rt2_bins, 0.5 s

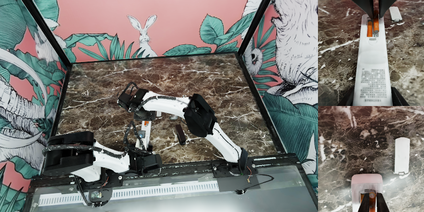R 284 76 42, 28 -13 -95, -16 -98 8, 9. L 151 103 13, 79 -13 -59, -17 -99 -1, 48. Camera -155 38 853, 52 -3 -85, -8 -100 -2

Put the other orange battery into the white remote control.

0 128 128 127 128 128 128 255 128 128 128 128 128 128 242
